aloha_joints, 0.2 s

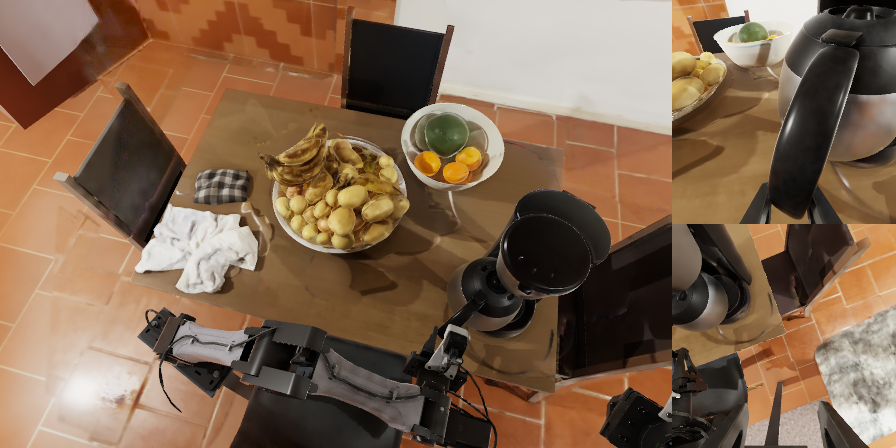R joints -13 77 100 -84 -6 -11, 278 -354 314, 48 1 -88, 0 -100 -1, 52. L joints -72 142 114 -54 -71 -79, 302 -109 91, 92 24 -30, 23 -97 -6, 26. Camera 21 -54 934, 38 26 -89, 57 -82 0
[-1.263, 2.483, 1.987, -0.942, -1.247, -1.374, 0.28, -0.228, 1.338, 1.742, -1.470, -0.102, -0.195, 0.56]

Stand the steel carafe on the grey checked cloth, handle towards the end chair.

[-1.320, 2.292, 1.724, -0.852, -1.231, -1.368, 0.00, -0.228, 1.338, 1.742, -1.470, -0.102, -0.195, 0.57]
